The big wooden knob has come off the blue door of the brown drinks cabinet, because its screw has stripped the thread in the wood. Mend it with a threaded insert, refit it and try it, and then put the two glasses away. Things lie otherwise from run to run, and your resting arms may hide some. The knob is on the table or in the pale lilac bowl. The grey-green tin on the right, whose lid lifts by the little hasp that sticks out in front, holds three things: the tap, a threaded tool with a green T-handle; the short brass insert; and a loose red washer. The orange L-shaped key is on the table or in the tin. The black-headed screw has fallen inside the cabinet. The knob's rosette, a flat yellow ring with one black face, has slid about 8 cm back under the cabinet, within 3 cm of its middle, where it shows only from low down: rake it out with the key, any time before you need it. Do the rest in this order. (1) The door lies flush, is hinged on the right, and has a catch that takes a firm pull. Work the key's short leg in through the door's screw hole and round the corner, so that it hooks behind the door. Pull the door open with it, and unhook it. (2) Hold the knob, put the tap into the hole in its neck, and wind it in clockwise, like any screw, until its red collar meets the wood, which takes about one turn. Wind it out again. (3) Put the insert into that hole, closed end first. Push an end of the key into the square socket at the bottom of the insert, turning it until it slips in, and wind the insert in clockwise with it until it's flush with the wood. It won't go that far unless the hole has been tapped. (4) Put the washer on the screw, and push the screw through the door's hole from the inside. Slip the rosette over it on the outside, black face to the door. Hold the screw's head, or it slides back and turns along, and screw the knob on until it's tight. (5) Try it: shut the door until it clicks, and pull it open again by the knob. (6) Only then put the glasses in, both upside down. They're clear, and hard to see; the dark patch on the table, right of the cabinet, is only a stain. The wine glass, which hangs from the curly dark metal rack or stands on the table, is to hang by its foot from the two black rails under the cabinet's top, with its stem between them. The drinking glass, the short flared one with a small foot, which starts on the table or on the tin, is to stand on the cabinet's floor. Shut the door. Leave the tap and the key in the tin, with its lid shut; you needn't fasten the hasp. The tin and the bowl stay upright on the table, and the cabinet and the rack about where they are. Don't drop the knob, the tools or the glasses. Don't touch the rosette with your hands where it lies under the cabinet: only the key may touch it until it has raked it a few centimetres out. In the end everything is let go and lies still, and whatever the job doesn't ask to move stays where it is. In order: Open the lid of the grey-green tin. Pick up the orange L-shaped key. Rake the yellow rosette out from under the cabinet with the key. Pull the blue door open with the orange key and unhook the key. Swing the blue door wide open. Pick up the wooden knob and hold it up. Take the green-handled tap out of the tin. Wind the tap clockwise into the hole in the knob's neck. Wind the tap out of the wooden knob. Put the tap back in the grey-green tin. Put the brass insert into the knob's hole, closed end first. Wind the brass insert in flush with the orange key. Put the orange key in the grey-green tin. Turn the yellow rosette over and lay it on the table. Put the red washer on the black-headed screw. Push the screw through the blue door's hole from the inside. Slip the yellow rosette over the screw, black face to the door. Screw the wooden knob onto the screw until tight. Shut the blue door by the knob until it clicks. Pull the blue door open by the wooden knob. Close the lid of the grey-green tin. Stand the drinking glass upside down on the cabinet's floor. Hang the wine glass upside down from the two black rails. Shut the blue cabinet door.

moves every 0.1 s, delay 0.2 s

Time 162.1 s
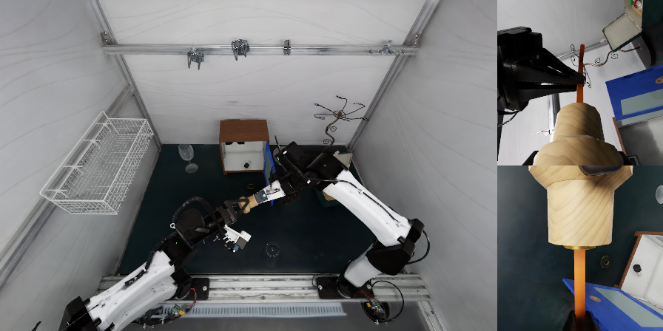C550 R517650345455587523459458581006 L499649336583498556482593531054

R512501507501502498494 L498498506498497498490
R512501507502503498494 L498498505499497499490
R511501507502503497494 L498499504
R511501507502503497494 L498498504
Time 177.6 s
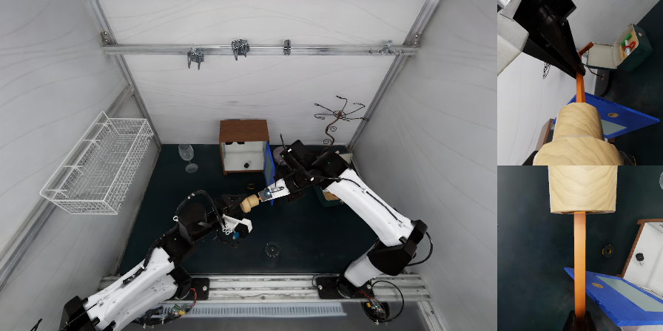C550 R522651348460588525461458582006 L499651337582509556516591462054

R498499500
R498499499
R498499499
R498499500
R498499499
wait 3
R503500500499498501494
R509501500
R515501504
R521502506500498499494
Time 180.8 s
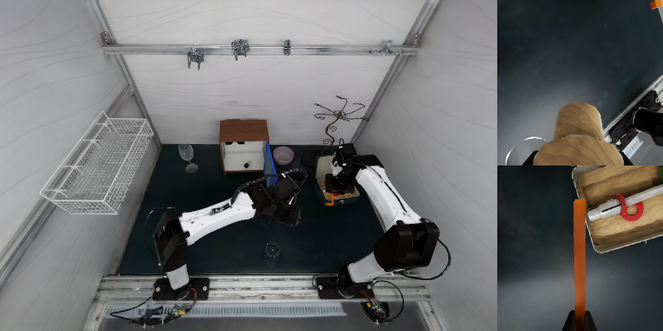C550 R587677364502597523597503477006 L542675332551585510580457458054

R561529532505575494494 L496553480465441531490
R559536526504574492494 L494555481468440531490
R547537519505558491494 L490561484473444530490
R536534516506544491494 L488567487476448529490
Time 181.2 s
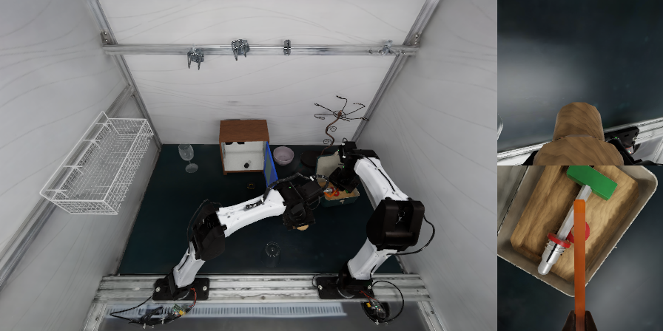C550 R600687372514598512560502420006 L552686330534594502593466517054

R526522508506528491494 L482562488482463524490
R522517501502518491494 L479554488487477519490
R521511500501512490494 L475540485490488516490
R521507501501508490494 L476533486492493513490
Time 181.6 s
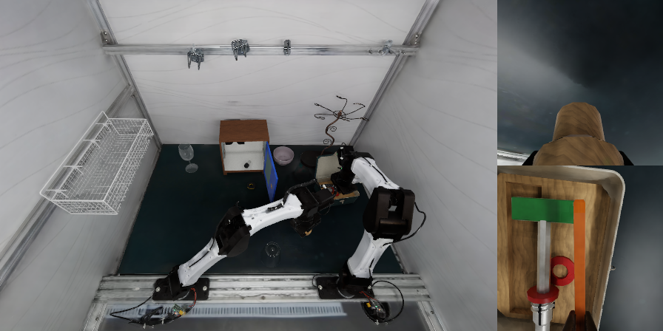C550 R605697375517598507526502404006 L557702331521598497579485560054

R521505502501507490494 L476530486493496513490
R521504502500506490494 L473530484492498514490
R521503502500506490494 L474524484492498513490
R521503502500505490494 L474521485493499513490
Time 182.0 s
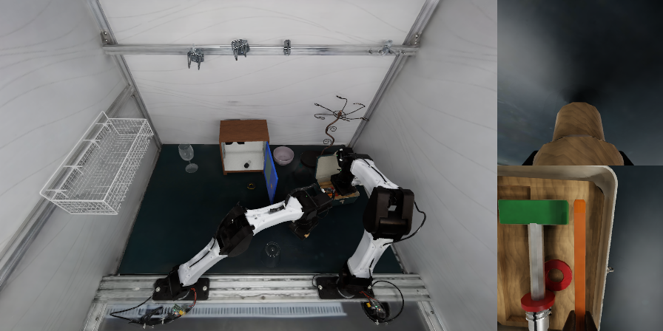C550 R605699374518598506523502403006 L557707331520598497575487565054

R519502502500504491494 L474519484493499513490
R515500501500503493494 L473518484493499513490
R510500500500502494494 L473518484492499514490
R506499500500501496494 L473517484492499514490
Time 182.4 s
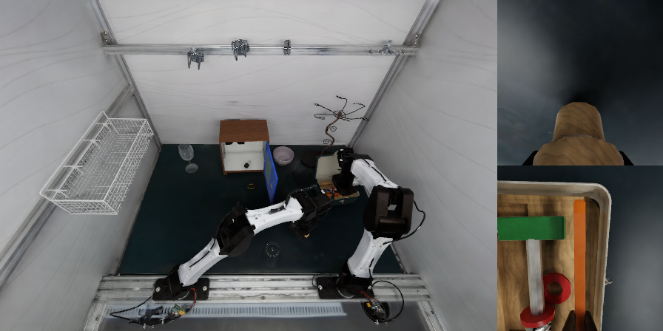C550 R608699375522597506519501402006 L558709331520598497575487565054

R503500500 L475514485493499512490
L478513487494499511490
L482511489495500509490
R498501499 L489505492496500506490
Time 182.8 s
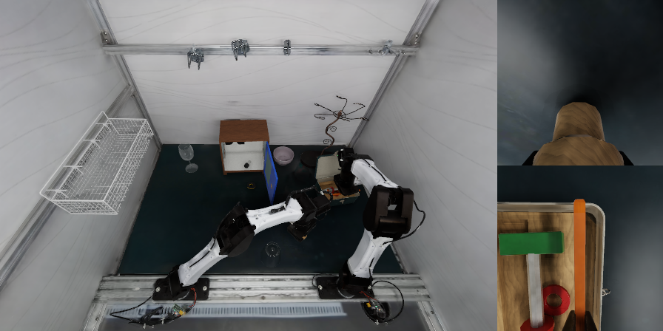C550 R611699375527596506518501402006 L554711330515599495574492566054

R498501499 L494502495497500503490
R498501499 L496501496
L497501497
L498501499
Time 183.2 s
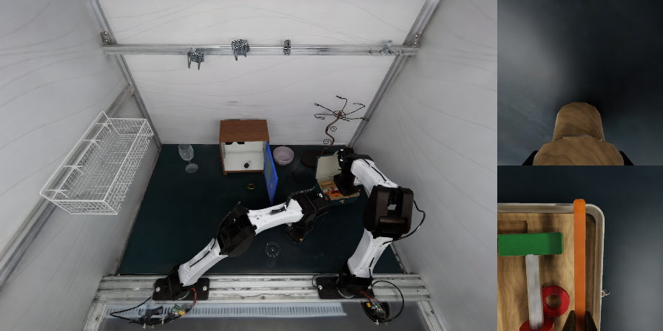C550 R611699375527596505518501402006 L551713328510599492574498567054

hold
hold
hold
hold
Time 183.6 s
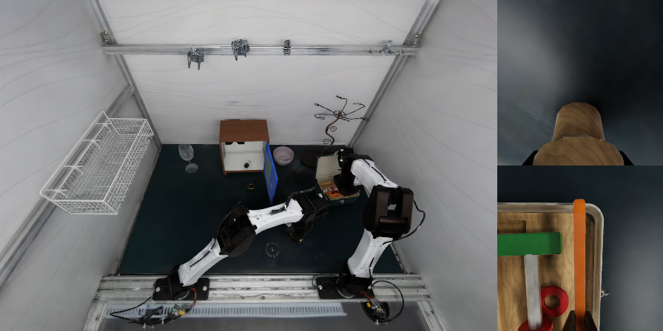C550 R611699374527596505518500402006 L550713327509599491574500567054

R496504501501499501494 L500500501501500500522
R493508502501498500494 L501500500501501500522
R494515502 L498499499500500501520
R494518504 L497497499499500502500
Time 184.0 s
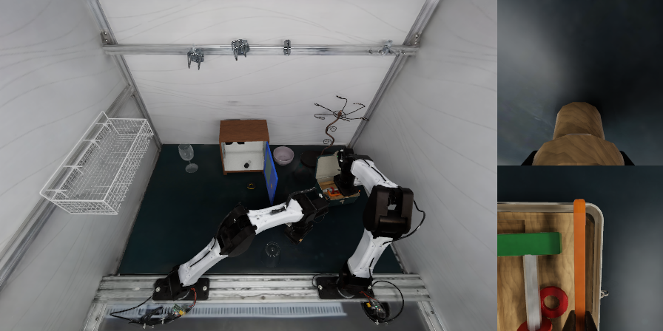C550 R611700374527596505518500402006 L550713327508599491574500567064

R496518505 L495481498499501502500
R497516505 L494467498499502502500
R497511504 L497451500501503497500
R497509501 L499442501502504493500
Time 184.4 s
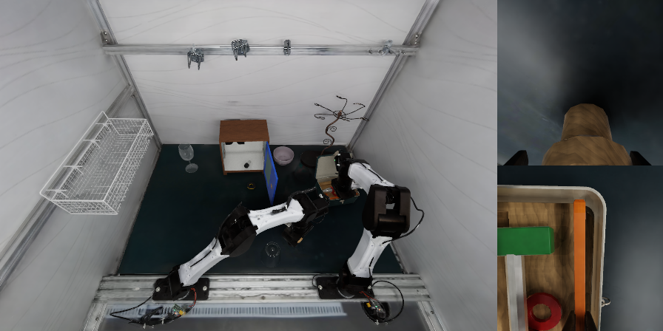C550 R610706374527596505519500402006 L549711327505599489574503567075

R497506500 L485445500503508489486
R498504499 L473443499505511485486
R498502498 L457443504508515482492
R498501498 L456441516513517476500
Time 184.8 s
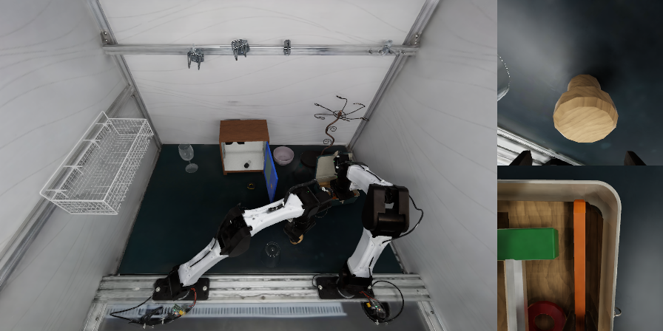C550 R610708375527596507519502402006 L547700325507599489577501564065

R498501498498499500514 L455454533517519477500
R498501498498499500505 L454468543521521480500
R498494497 L459482553523523484500
R499486493497500500500 L461490558525524487500
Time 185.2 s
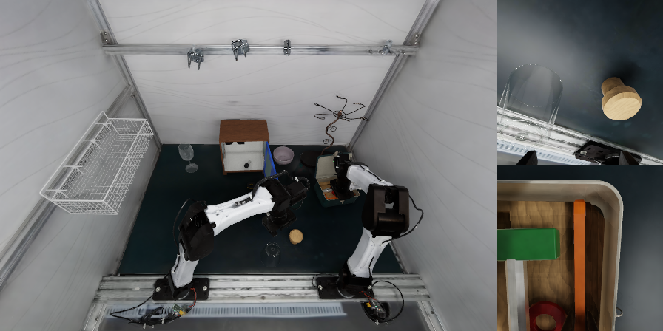C550 R610708375527596508519503402011 L528687328519598493584488553061

R499476492497500500500 L468499566526525491500
R499467490496500501500 L472507572527525494500
R499467495 L479503578530525497500
R499468500501500500500 L483499584532525499500
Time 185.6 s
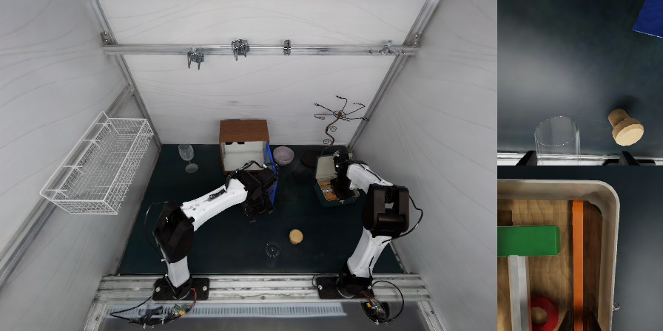C550 R609706374527596506519500402011 L512689344525597502590476535061

R500476502 L487501587533524503500
R500483502503500500500 L489503588533524507500
R499483512502497506515 L493501590534523510500
R499482523501495512515 L496498592534523512500
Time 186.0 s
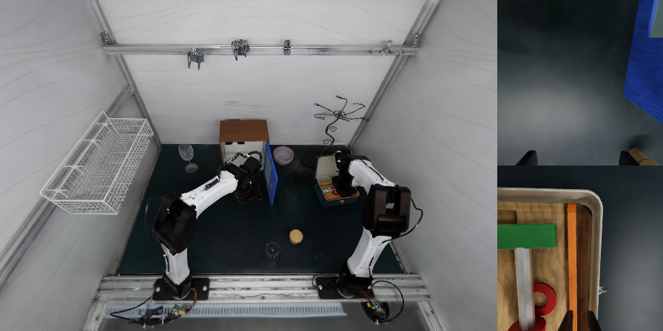C550 R609701373527596502519497402011 L504695365526595516595472511061

R503485530501495515508 L501502588533523515500
R507496527498496515500 L504508582532523518500
R511504520496498512500 L507513563527518514500
R513505520498499509500 L509515549523513509500
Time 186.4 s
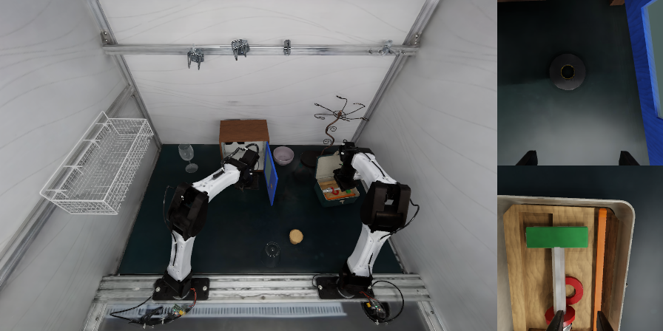C550 R610697381519598504521500402025 L502702388519593532598485485061

R508501513500499506500 L506505533518508504500
R504498506501499504500 L502497524514504502500
R500495503501498502500 L501492517511502500500
R500494504 L501490515510501499500
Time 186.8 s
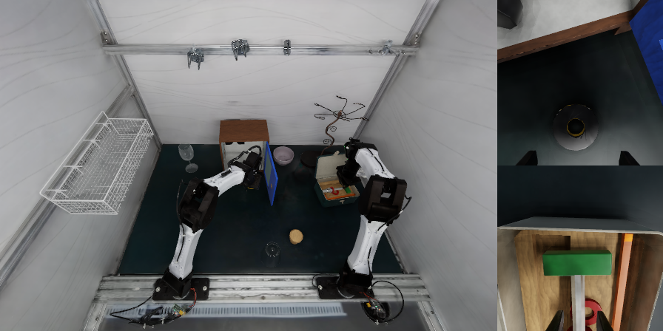C550 R614700386511599501520498402025 L504711398514590541596498471061

R501494505502499501500 L501491513509501499500
R501494505503499501500 L501490513508501499500
R501496504 L501488513508500499500
R501498502 L501488513508500499500
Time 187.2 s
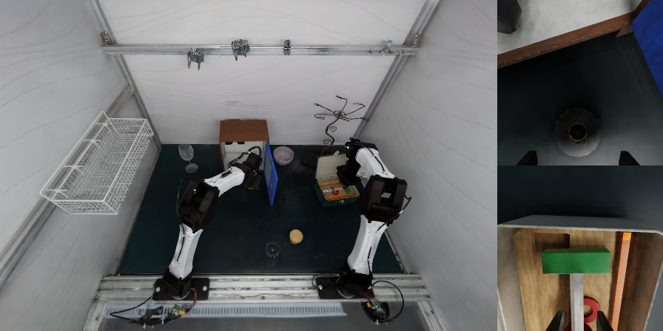C550 R614700386510599501521499402025 L503712398514590542595499470061

R502498502 L501489512508500499500
R502498502 L501490509506500498500
R501498502 L501491506504500499500
R501498502 L501491504503500498500
